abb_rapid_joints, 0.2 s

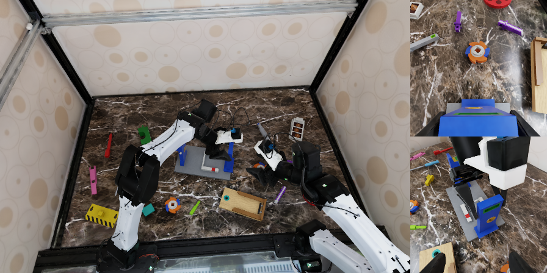R joints 20 47 37 -25 -24 -17, 238 -146 199, 56 64 -52, 75 -66 0, 63. L joints -37 124 104 -48 42 59, 329 -76 128, -17 -70 -70, -97 23 0, 66. Camera -113 46 927, 54 -4 -84, -7 -100 0
T_ROB_R: MoveAbsJ [19.6,46.6,36.7,-25.0,-24.5,-17.2], vmax, fine, tool0;
T_ROB_R: g_MoveTo 63.4;
T_ROB_L: MoveAbsJ [-36.6,123.9,103.6,-48.1,41.8,58.7], vmax, fine, tool0;
T_ROB_L: g_MoveTo 65.5;

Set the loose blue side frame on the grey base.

T_ROB_R: g_MoveTo 63.6;
T_ROB_L: MoveAbsJ [-34.2,121.6,106.4,-55.2,42.7,62.3], vmax, fine, tool0;
T_ROB_L: g_MoveTo 66.4;
